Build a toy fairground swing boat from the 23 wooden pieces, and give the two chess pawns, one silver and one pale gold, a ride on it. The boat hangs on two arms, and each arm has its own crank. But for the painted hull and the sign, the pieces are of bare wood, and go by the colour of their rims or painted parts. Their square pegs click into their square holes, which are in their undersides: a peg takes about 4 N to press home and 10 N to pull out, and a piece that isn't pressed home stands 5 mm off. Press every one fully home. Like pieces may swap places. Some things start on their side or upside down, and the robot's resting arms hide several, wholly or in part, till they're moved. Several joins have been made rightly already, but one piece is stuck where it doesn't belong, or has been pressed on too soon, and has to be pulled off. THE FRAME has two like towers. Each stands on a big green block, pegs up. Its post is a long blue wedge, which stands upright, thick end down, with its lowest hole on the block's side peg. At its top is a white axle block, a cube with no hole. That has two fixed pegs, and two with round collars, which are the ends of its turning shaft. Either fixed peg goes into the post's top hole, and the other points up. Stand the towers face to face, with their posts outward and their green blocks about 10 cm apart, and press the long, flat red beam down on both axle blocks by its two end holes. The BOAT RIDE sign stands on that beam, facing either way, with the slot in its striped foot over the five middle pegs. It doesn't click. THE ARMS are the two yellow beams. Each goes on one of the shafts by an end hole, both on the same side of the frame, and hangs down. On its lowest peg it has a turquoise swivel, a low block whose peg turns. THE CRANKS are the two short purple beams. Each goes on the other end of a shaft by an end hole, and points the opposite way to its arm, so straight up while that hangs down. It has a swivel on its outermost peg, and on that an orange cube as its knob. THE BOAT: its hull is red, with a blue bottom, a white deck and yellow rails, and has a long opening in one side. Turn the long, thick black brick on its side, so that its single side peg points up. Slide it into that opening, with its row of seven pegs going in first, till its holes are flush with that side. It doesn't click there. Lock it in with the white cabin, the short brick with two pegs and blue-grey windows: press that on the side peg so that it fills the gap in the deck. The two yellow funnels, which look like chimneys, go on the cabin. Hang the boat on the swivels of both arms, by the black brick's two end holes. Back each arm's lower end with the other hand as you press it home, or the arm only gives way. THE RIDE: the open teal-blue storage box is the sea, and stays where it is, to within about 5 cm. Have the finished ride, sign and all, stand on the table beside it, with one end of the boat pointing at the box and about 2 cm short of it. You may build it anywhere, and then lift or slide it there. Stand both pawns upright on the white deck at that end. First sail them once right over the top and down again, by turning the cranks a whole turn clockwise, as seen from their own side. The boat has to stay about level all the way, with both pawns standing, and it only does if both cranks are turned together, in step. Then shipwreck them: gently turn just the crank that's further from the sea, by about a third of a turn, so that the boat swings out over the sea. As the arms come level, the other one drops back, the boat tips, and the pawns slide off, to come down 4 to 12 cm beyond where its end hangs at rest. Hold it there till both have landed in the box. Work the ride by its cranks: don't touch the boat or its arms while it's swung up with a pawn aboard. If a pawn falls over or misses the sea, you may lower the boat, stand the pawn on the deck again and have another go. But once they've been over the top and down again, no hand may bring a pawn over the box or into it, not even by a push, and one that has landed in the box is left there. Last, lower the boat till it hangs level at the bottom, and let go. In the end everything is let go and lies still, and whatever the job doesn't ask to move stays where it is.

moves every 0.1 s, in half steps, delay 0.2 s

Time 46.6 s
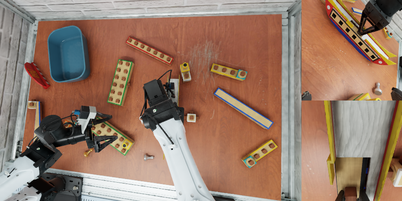C579 R494662252502600499600498495019 L444648243588543521544444430094

R506492504
R504492502
R504492502
R504492502
R504492502
R504492502
R504492502
R504492502
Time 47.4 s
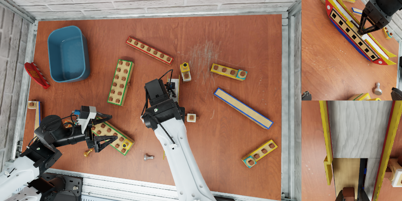C579 R495662252502600498600498495019 L444648243588543521544444430094

R504492502
R502494500
hold
hold
hold
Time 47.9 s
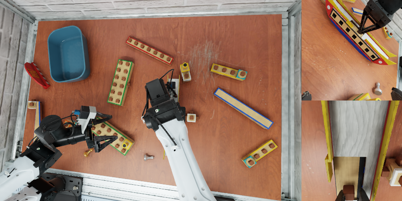C579 R495661252501600499600499495019 L444648243588543521544444430094

hold
R500490498
R500476498
R505442514500498500500
R508410530500494500500
R514408559502490500500
R523434571500488500500
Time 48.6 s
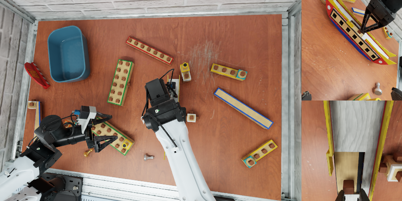C579 R496660252502600499600498496019 L444648243588543521544444430094

R528472566492484497500
R523508541486486495500
R519522543486484495500
R519524553488482497500
R521522579492482499500
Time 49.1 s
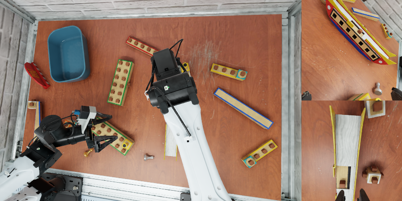C579 R500644267500600506600500500019 L444648243588543521544444430094

R516524561494486498500
R517538553492486501500
R515546549492484499500
R514550561494482500500
R510560561494484500500
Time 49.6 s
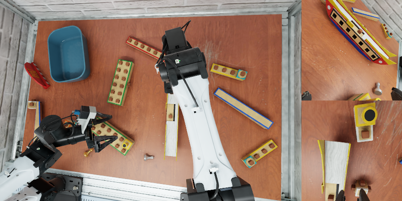C579 R505645279501600503600499507019 L444648243588543521544444430094

R513562553492486501500
R508550534492490501500
R504548524492490503500
R501548518492492503500
R499544520494494502500
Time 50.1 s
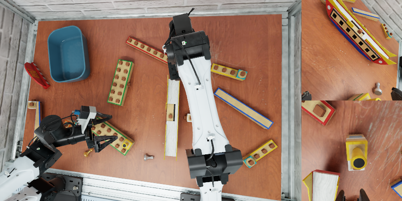C579 R508653291501600504599499515019 L444648243588543521544444430094

R499548518494494502500
R499548512492496503500
R497544512494496502500
R495538510494498502500
R494538506494498502500
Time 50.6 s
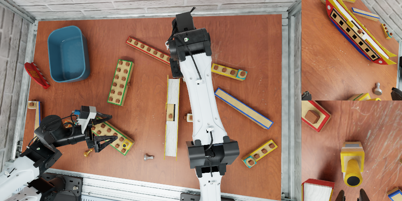C579 R509657294501600504598499519019 L444648243588543521544444430094

R495540508494498502500
R494538504494498502500
R494540506494498502500
R496540504494498502500
R496540504494498502500
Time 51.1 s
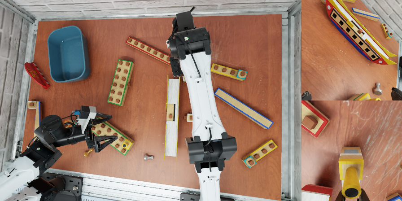C579 R510658296501600504598499520019 L444648243588543521544444430094

R496538504494498502500
R494538502494500502500
R494538502494500502500
R492536503494500502500
R494536500494500502500
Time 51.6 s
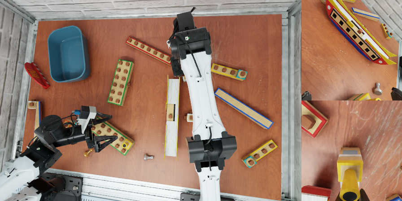C579 R510659296501600503598499520019 L444648243588543521544444430094

R492536501494500502500
R494536502494500502500
R494534502494500502500
R494534502494500502500
R492534503
R492532503
R492530503
R492530503
R492530503
R494530502
R494530502
R492530503
R492530503
R492530503
R492530503
R494530502
R494530502
R492530503
R492530503
R494532502
R492532503
R494532500
R494532500494500502500
R490544501494500502540
R488556501494500502540
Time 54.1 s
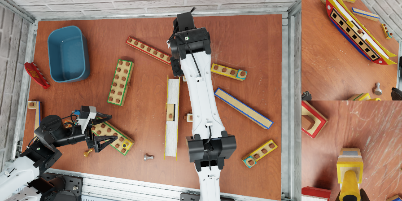C579 R510660296501600503598499520019 L444648243588543521544444430094

R492544501494500502530
R494516502498500504509
R493506510502500504505
R493510510
R495520512
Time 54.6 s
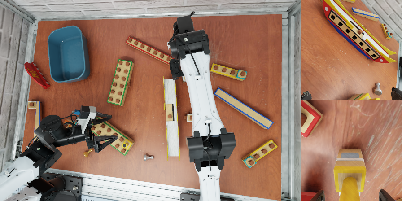C579 R510664295502600500598499520067 L444648243588543521544444430094

R495528512
R495528510
R494532506
R493528508
R493524508
R491516511
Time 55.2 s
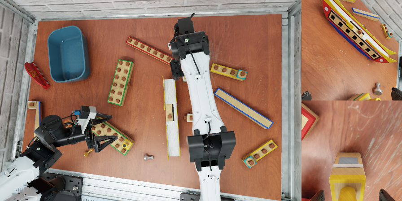C579 R511667295502600499598499520067 L444648243588543521544444430094

R491516511
R491512511
R491512509
R493510508
R492508507
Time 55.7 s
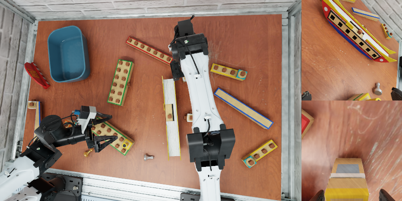C579 R511670296502600500598499520067 L444648243588543521544444430094

R491504509
R491504509
R492504507
R492502507
R492502507
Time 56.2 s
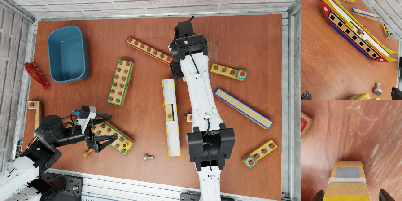C579 R511671296502600500598499520067 L444648243588543521544444430094

R492502507
R492502507
R492502507
R490502507
R492502507
R492502507
R492502507
R492502507
R492502507
R492502505
R494502504
R494502502
R494502502
R494502502
R494502502
R494502502
R494502502
R494502502
R494502502
R494502500
R494502502
R494502502
R494500500500502502460
R494500500500502502460
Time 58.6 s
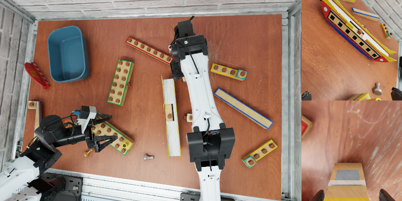C579 R511671296501600501598498520067 L444648243588543521544444430094

R494502500500502502460
R494502500500502502469
R494502500500502502470
R494502500500502502470
R494502500
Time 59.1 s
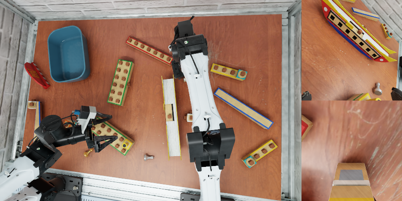C579 R511671296501600501598499520031 L444648243588543521544444430094

R494502500
R496502502
R496502502
R496500502
R494502500
R494502500
R496502500
R496502502
R496502502
R496500502
R496500500
R494502500
R494502502
R496502500
R496500502
R496502502
R494500500
R496500500
R496502502
R496502502
R496500500
R494502500
R496502500
R496502500
R496492500
R496482500
R498466500
R500452502
R520444497
R543452483496504500490
R565454454490510501490
R578442435492514501490
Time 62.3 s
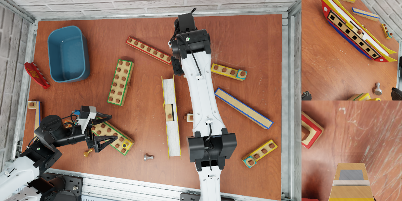C579 R510663299500600506598499520031 L444648243588543521544444430094

R553424422498514502490
R524416432508514501490
R501434450510512501490
R473460452508512501490
R456480447504514502490
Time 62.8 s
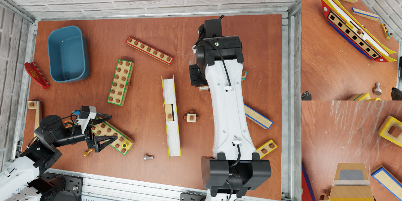C579 R524653283501600498600499510031 L444648243588543521544444430094

R444486433502514502490
R453482459504510502490
R450480467508512501490
R444486468508514501490
R432494446504514502490
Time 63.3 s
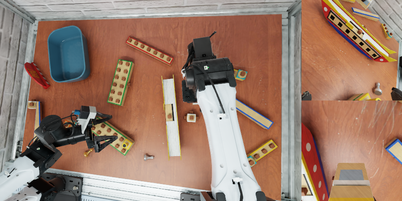C579 R518649271501600497600499505031 L444648243588543521544444430094

R443492462502510502490
R444490468504512502490
R448494475504512502490
R448500467502512502490
R448500471502508502490
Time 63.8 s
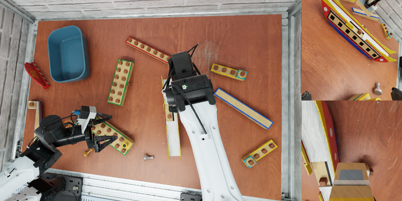C579 R507648263500600499600500500031 L444648243588543521544444430094

R455500481504508502490
R463500486504508500490
R471498490504508500490
R477502491502506500490
R482504493
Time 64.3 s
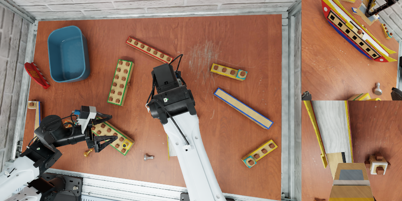C579 R499649258500600499600500497031 L444648243588543521544444430094

R482506495
R484504495
R486504497
R490506499
R490506499
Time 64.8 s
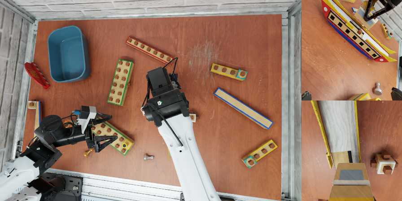C579 R497650256500600499600500495031 L444648243588543521544444430094

R490506499
R490504499
R492502499
R492500499
R492500499
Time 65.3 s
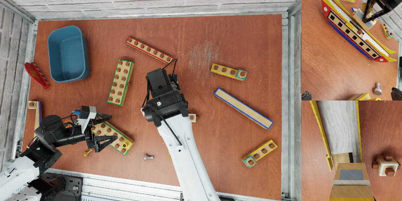C579 R496652256500600499600500495031 L444648243588543521544444430094

R492500499
R492500497
R494500496
R496500498
hold
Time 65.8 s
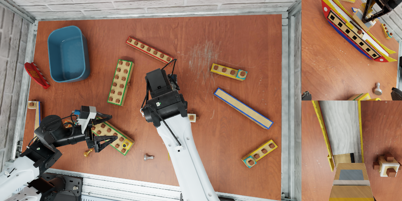C579 R496652256500600500600500495031 L444648243588543521544444430094

R496498498
R496498498
R496498498
R496498498
R496498498
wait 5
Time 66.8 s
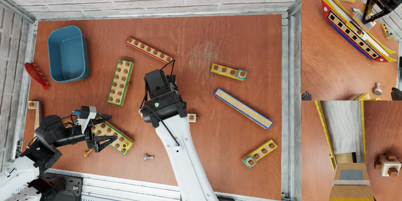C579 R495652256500600499600500495031 L444648243588543521544444430094

R500500502500496500490
R496502500500490500490
R496504502500486500490
R494506502500484500490
R494508502500484500490
R494510502500484500490
R496510502500486500490
R498512500500488500490
R498512502498490500490
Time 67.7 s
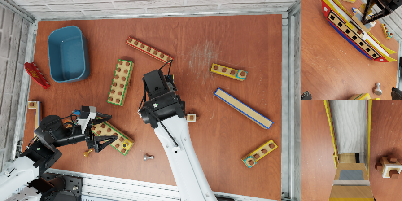C579 R494652256499600500600501500031 L444648243588543521544444430094

R498512502498490500490
R496510502498492500490
R498510502498492500490
R498512502498494500490
R498512502498494500490
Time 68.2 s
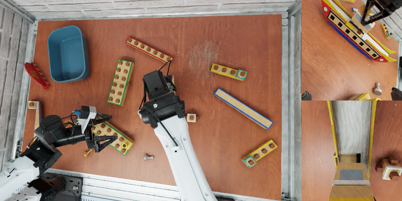C579 R494653256499600500600501503031 L444648243588543521544444430094

R498512502498494500490
R498512500498494500490
R498512500498494500490
R498512500
R498510500
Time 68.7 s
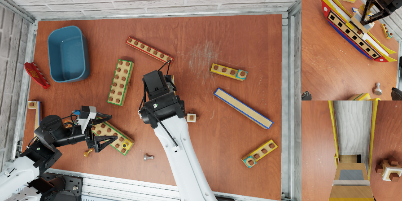C579 R494653256499600501600501504031 L444648243588543521544444430094

R498510500
R498510500
R498510500
R498508500
R498510500
R498508500
R500508498
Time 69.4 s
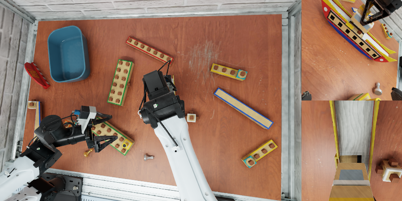C579 R494653256499600501600501505031 L444648243588543521544444430094

R500508498
R500508498
R500508500
R500508500
R498508500
R500508500
R500508500
R498508500
R498508500
R500508500
R500508500
R498508500
R500508500
R498512498
R498516498498496500490
R498512498
R498506500
